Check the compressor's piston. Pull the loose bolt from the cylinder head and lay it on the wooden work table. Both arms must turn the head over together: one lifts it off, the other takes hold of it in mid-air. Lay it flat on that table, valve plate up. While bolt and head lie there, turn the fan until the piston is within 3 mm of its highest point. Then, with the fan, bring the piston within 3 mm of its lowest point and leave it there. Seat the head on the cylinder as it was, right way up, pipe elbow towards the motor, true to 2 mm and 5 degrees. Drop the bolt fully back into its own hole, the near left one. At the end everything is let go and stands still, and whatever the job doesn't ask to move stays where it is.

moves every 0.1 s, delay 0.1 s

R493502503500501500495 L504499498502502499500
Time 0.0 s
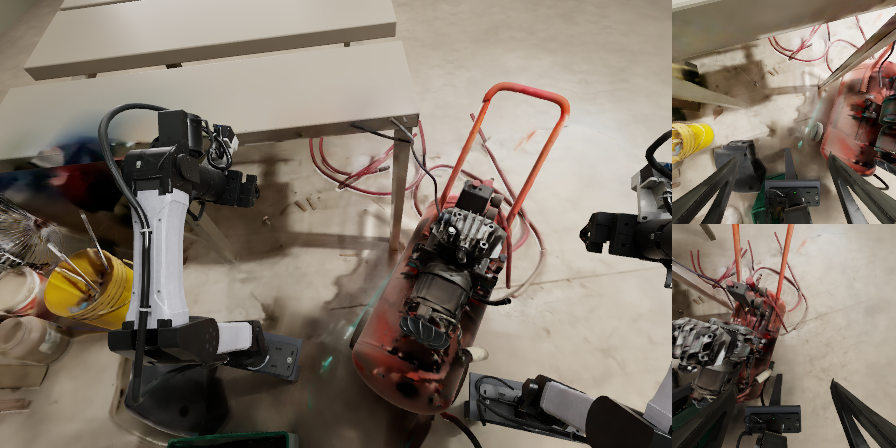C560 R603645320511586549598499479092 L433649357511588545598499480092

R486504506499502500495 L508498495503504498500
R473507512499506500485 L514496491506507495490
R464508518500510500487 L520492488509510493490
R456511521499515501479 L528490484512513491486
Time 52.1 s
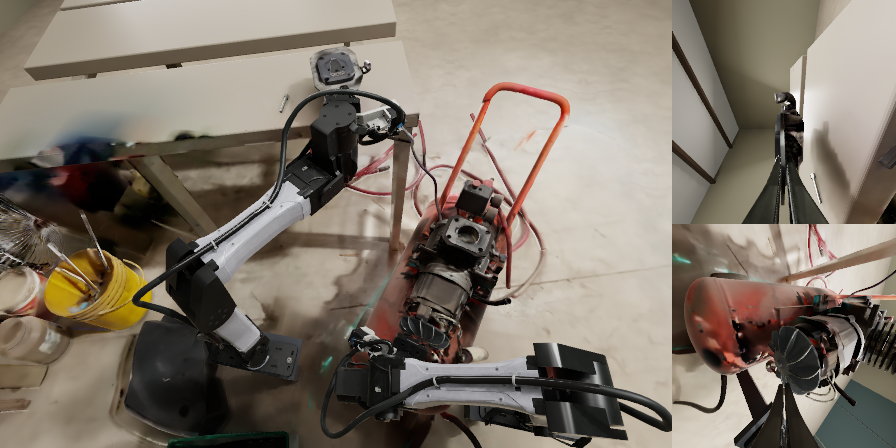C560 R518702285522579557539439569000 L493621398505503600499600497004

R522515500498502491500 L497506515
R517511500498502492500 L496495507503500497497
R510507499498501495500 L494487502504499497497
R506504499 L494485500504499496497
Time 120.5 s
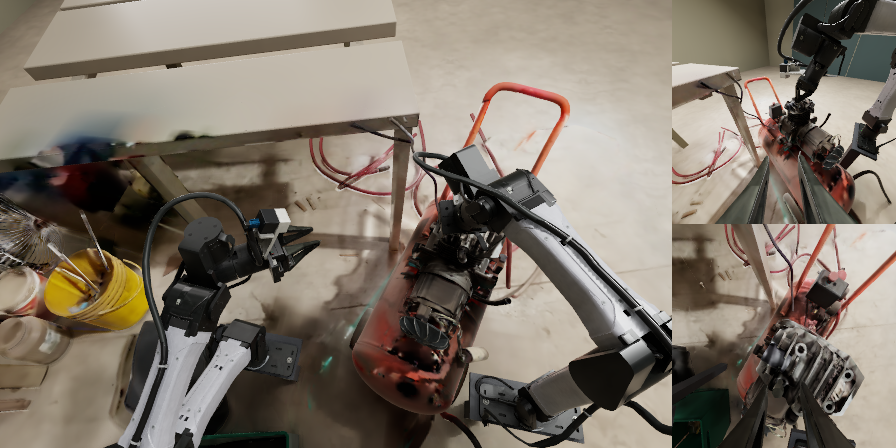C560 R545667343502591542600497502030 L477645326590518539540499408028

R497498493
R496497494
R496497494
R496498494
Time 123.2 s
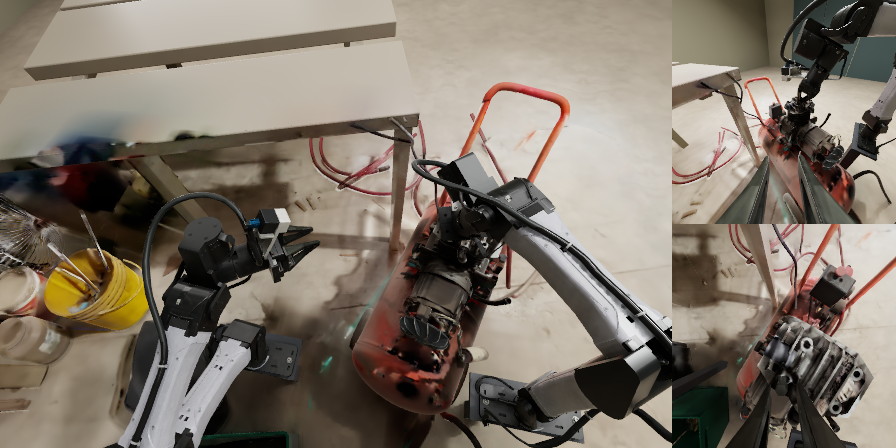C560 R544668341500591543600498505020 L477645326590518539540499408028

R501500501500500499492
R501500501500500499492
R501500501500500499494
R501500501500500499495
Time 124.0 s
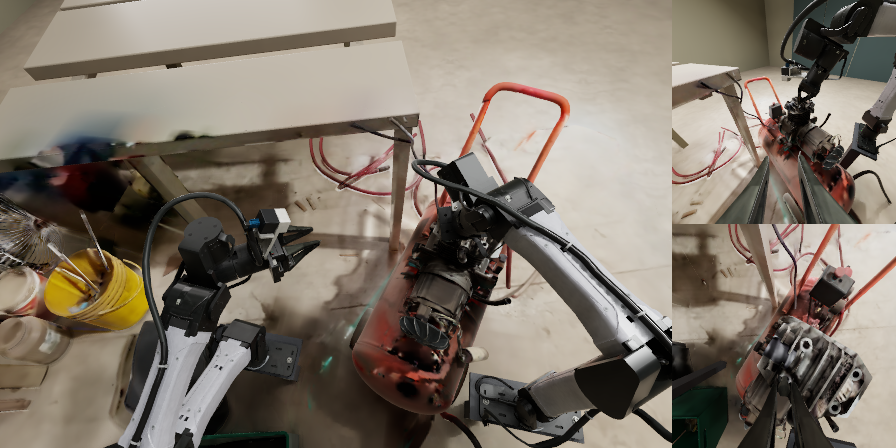C560 R544668341501591542600497505012 L477645326590518539540499408028

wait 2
R501501501
R501502501
R501503501
R501504501
R501504500
R501504500
R501504500
R501504500
R501504500
R501504500
R501504500
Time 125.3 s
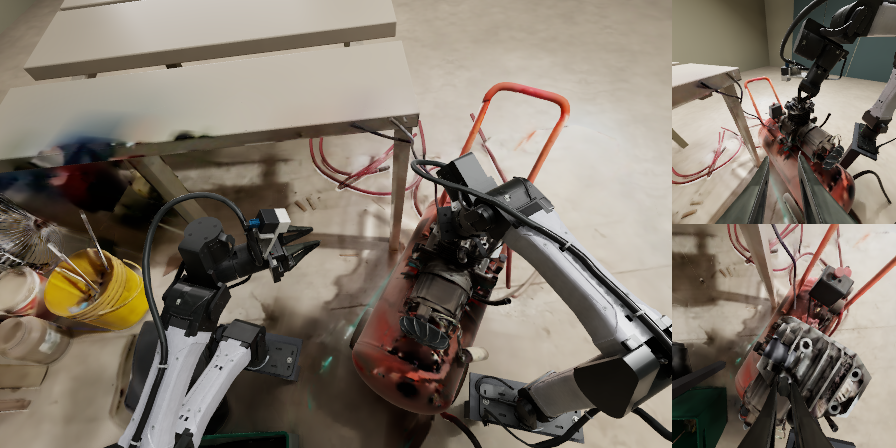C560 R544668341502590543600496505012 L477645326590518539540499408028

R500500500
R500500500
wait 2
R498500500500500501500
R496500500500500502500
R496500500
R497500500
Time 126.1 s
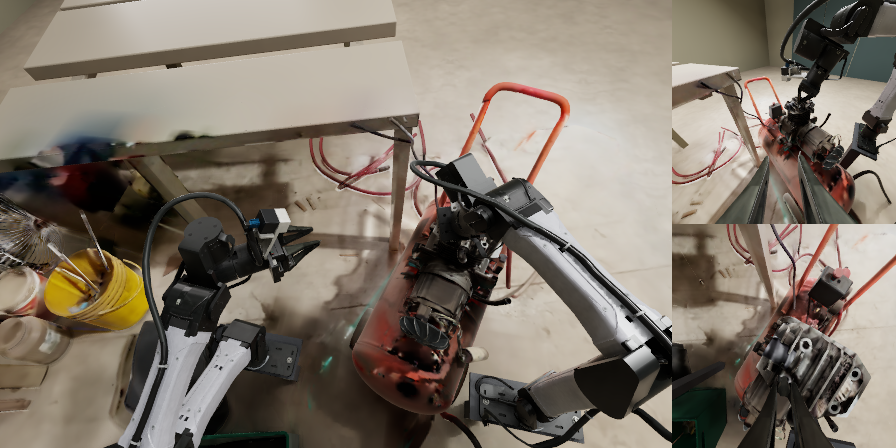C560 R544668341502590543600496504012 L477645326590518539540499408028

R497500500
R497500500
R497500500
R497500500
R498500500
R498500500
R498500500
R498500500
hold
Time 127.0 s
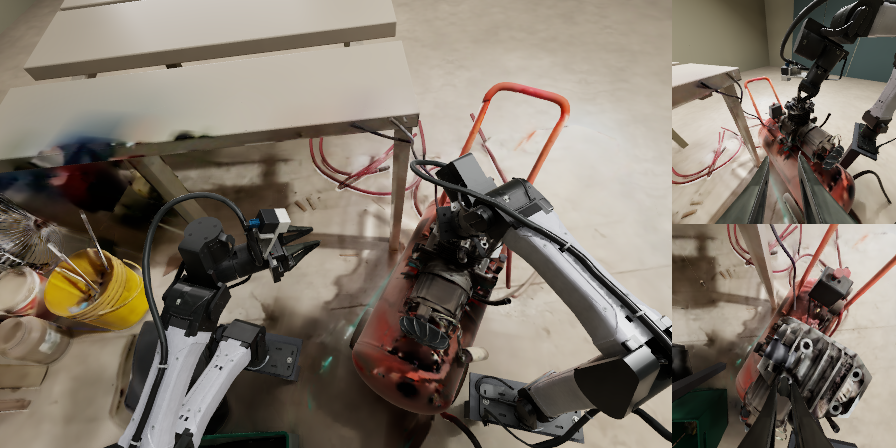C560 R544668341501590543600497504012 L477645326590518539540499408028

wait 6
R499501499
R499502500
R500503500
R500504500
R500504499
R500500500
hold
hold
hold
R499500500500500500514
R499500500500500500510
hold
R502498500
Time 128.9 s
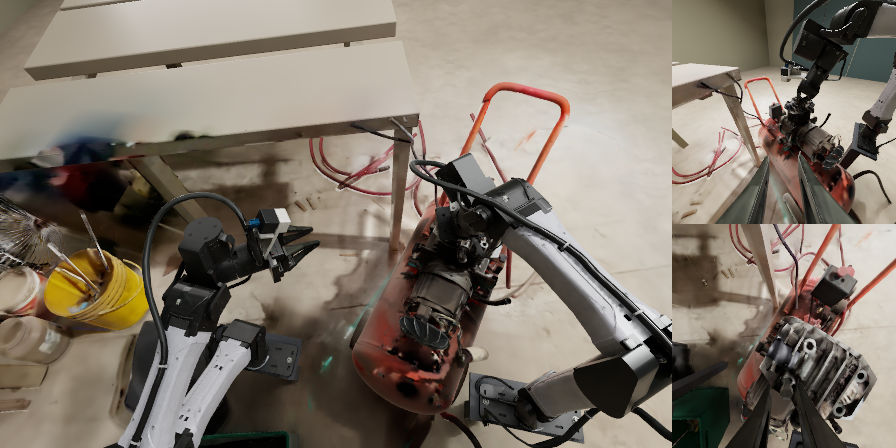C560 R543669341500590543600498504023 L477645326590518539540499408028

R502498500
R502498500
R502498500
R502498500
R502498500
R502498500
R501498500
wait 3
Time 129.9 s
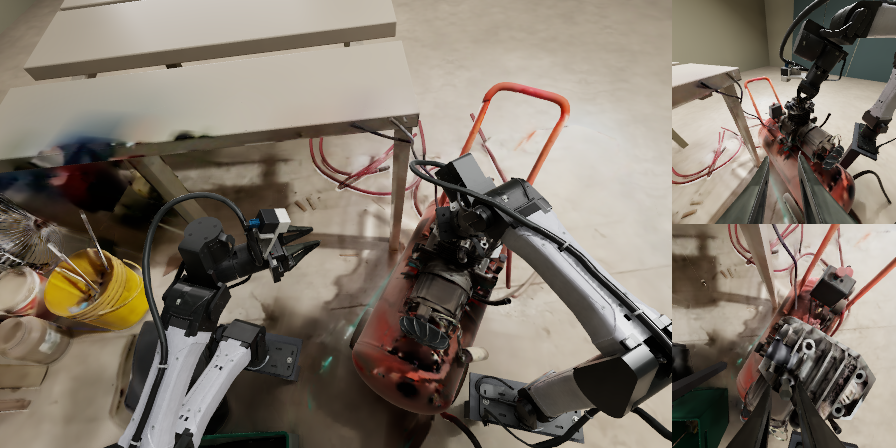C560 R543669341501590543600497504023 L477645326590518539540499408028

hold
R500493500
R500488500
R499486500501505501500
R498489499501509501500
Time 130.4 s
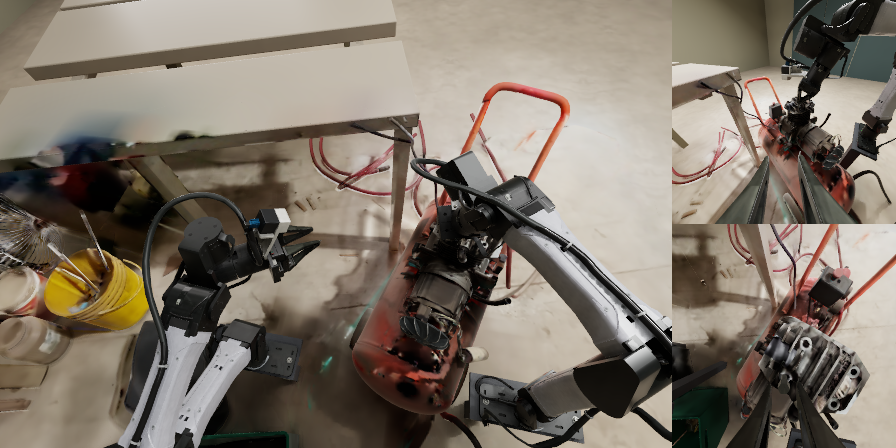C560 R544666341501590543600497504023 L477645326590518539540499408028

R497495495500520501495
R494500493500528501495
R494503493500533501494
R495504494501536501494
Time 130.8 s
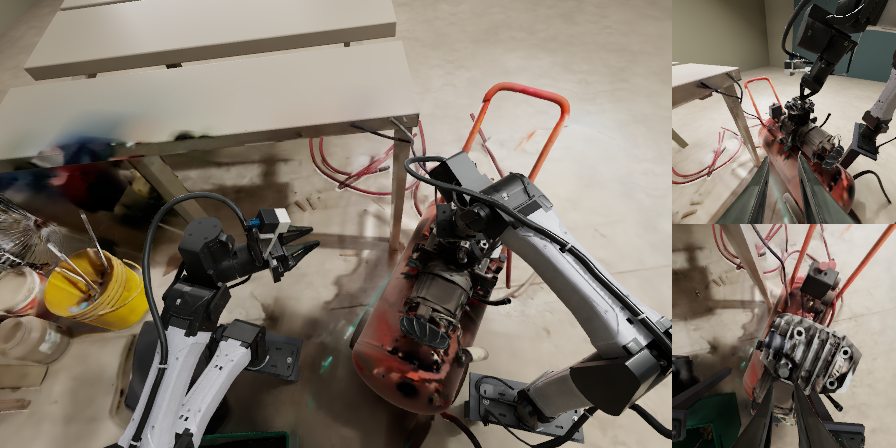C560 R543664338509591541599496487017 L477645326590518539540499408028

R497505497503532502494
R497506499504527502495
R499508500502518501495
R499511501501512500495
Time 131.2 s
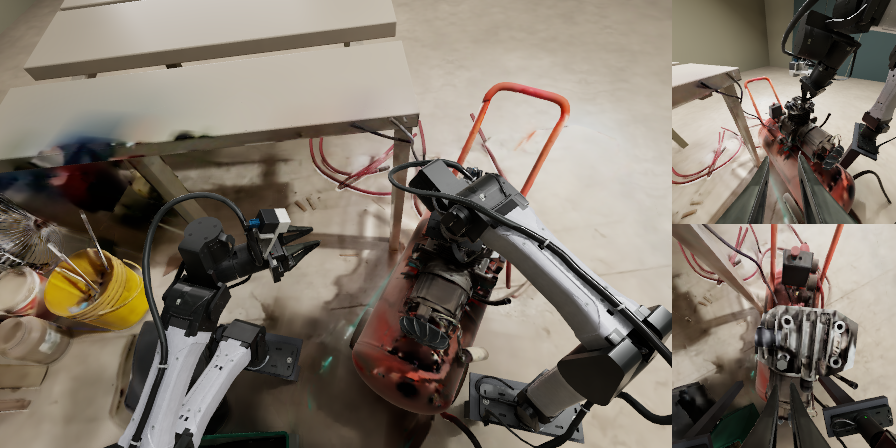C560 R542665337520590538591497459008 L477645326590518539540499408028

R498513502501506500495
R498515501500503499500
R499515498
R500511497
